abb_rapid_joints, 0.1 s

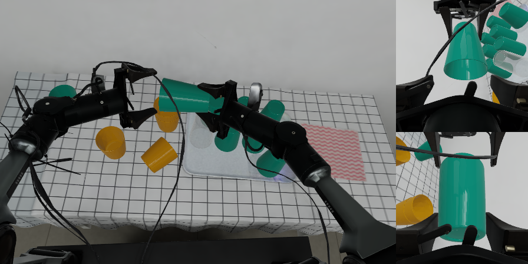R joints 23 83 -62 90 29 10, 373 -29 293, 57 76 -30, 46 -1 89, 63. L joints -9 85 -61 -88 51 -9, 378 98 299, 52 -81 -25, -43 0 -90, 99. Camera 5 10 838, 45 -5 -89, 4 -100 8
T_ROB_R: MoveAbsJ [23.0,83.4,-61.6,90.0,29.1,10.4], vmax, fine, tool0;
T_ROB_R: g_MoveTo 63.1;
T_ROB_L: MoveAbsJ [-8.9,84.5,-60.7,-88.4,51.4,-9.2], vmax, fine, tool0;
T_ROB_L: g_MoveTo 99.0;

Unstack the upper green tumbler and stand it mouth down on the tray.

T_ROB_R: MoveAbsJ [19.3,80.1,-62.5,73.0,33.4,16.5], vmax, fine, tool0;
T_ROB_R: g_MoveTo 22.3;
T_ROB_L: MoveAbsJ [-2.9,84.3,-64.2,-76.5,54.5,-10.8], vmax, fine, tool0;
T_ROB_L: g_MoveTo 99.8;
